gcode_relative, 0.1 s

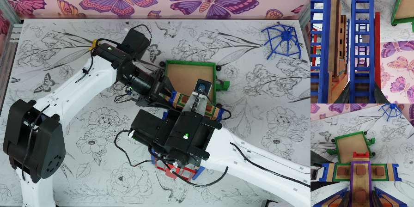R 244 -89 240, 65 -26 -71, -37 -93 0, 31. L 304 -47 184, -32 -80 -51, 93 -37 0, 31. Camera 3 2 866, 40 0 -92, 0 -100 0

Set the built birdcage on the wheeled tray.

T1 G91 G1 X12.4 Y-3.3 Z17.1 A-0.7 B-5.9 C-0.3 S0.0
T2 G91 G1 X0.0 Y0.0 Z0.0 A0.0 B0.0 C0.0 S20.7
